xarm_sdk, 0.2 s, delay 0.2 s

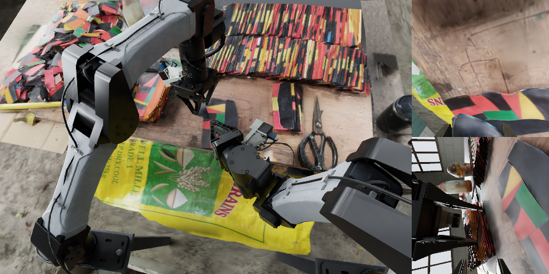R 306 38 70, 82 52 -26, -22 -14 -97, 28. L 372 85 64, -32 -7 -95, 87 -43 -26, 47. Camera 60 0 576, 40 11 -91, 12 -99 -7
right.set_servo_cartesian([306.3, 38.2, 70.5, -105.0, 0.0, -57.7])
right.set_gripper_position(262)
left.set_servo_cartesian([371.6, 85.5, 63.6, -164.8, 11.5, 66.6])
left.set_gripper_position(437)

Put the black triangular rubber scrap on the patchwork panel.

right.set_servo_cartesian([305.1, 39.0, 69.0, -104.7, -0.1, -58.1])
right.set_gripper_position(259)
left.set_servo_cartesian([371.0, 85.7, 62.2, -164.6, 11.5, 66.7])
left.set_gripper_position(395)
